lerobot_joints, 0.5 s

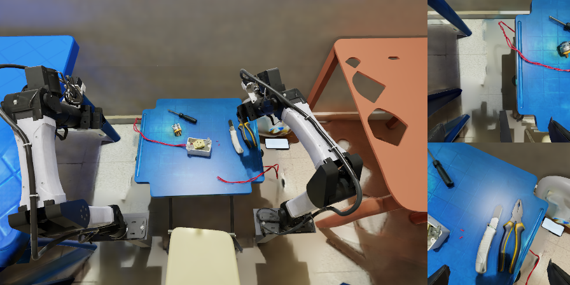R joints 17 87 80 -50 -6 -8, 369 -182 211, 51 26 -82, 45 -90 -1, 87. L joints 12 77 98 -85 6 11, 275 351 299, 46 -1 -89, -1 -100 0, 92. Camera -159 -20 910, 49 -3 -87, -4 -100 1
{"right_j1.pos": 16.6, "right_j2.pos": 86.6, "right_j3.pos": 80.5, "right_j4.pos": -49.7, "right_j5.pos": -5.5, "right_j6.pos": -7.8, "right_grip.pos": 94, "left_j1.pos": 11.5, "left_j2.pos": 77.4, "left_j3.pos": 98.5, "left_j4.pos": -84.6, "left_j5.pos": 5.9, "left_j6.pos": 11.0, "left_grip.pos": 100}

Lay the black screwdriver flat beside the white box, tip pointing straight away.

{"right_j1.pos": 21.8, "right_j2.pos": 95.5, "right_j3.pos": 81.7, "right_j4.pos": -41.4, "right_j5.pos": -8.7, "right_j6.pos": -12.0, "right_grip.pos": 88, "left_j1.pos": 11.5, "left_j2.pos": 77.4, "left_j3.pos": 98.5, "left_j4.pos": -84.6, "left_j5.pos": 5.9, "left_j6.pos": 11.0, "left_grip.pos": 100}
